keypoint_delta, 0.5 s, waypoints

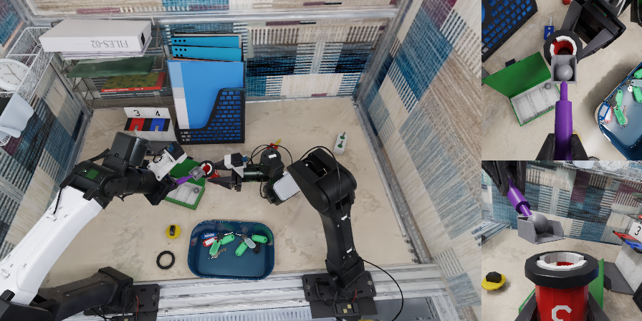R -91 748 460, -100 -5 -4, -3 -18 98, 40. L -184 666 377, 43 81 41, 68 1 -73, 16. Camera 889, 0 83 56, 100 0 0

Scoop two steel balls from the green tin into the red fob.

R500500500499493539501508461 L509494510477512497498512474
